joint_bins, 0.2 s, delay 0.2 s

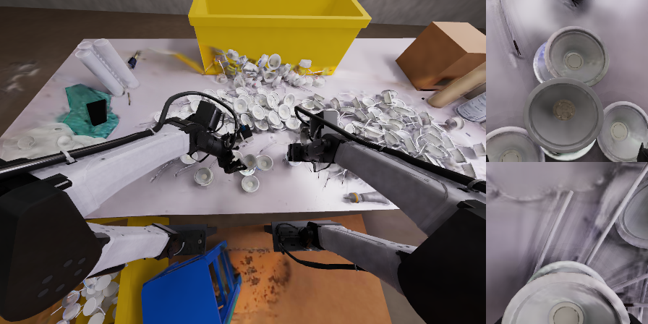R joints -1 81 44 -31 1 1, 305 -237 61, 39 -2 -92, -3 -100 1, 68. L joints -24 93 58 -34 37 39, 277 -2 102, 4 -66 -75, -95 -27 19, 91. Camera 52 -1 557, 41 -2 -91, -3 -100 1

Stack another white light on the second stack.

128 129 128 128 128 128 169 124 134 128 134 126 123 255
